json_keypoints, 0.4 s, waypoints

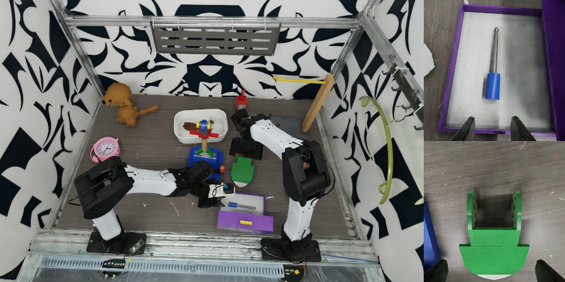R 337 -154 86, 12 -3 -99, -17 -99 0, 79. L 160 -63 47, -5 -69 -72, -100 7 1, 36. Camera -169 -36 925, 56 2 -82, 4 -100 0
{"right": {"points": [322.5, -150.7, 204.9, 345.6, -104.8, 85.7, 329.1, -202.6, 86.1]}, "left": {"points": [166.3, 19.5, 134.1, 132.0, -61.0, 47.4, 187.5, -65.1, 47.1]}}

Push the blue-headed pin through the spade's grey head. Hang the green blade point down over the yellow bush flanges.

{"right": {"points": [328.2, -154.4, 167.2, 357.4, -107.0, 49.6, 339.7, -205.9, 48.3]}, "left": {"points": [169.9, -11.3, 118.6, 134.7, -92.6, 32.9, 190.6, -97.4, 32.8]}}
